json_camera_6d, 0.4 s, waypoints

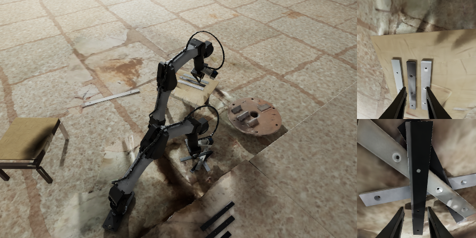R 86 202 1323, 9 75 66, 26 62 -74, 41. L 133 -243 1431, 14 59 79, -52 73 -45, 34. Camera 1112, 0 -69 -72
{"right": {"position": [0.086, 0.202, 1.323], "rotation": [0.961, -0.239, 0.139, 0.261, 0.618, -0.741], "gripper": 0.041}, "left": {"position": [0.133, -0.243, 1.431], "rotation": [0.843, 0.349, -0.409, -0.519, 0.726, -0.450], "gripper": 0.034}}

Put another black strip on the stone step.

{"right": {"position": [0.088, 0.206, 1.322], "rotation": [0.961, -0.238, 0.144, 0.264, 0.615, -0.743], "gripper": 0.042}, "left": {"position": [0.122, -0.250, 1.407], "rotation": [0.842, 0.343, -0.417, -0.514, 0.745, -0.425], "gripper": 0.034}}
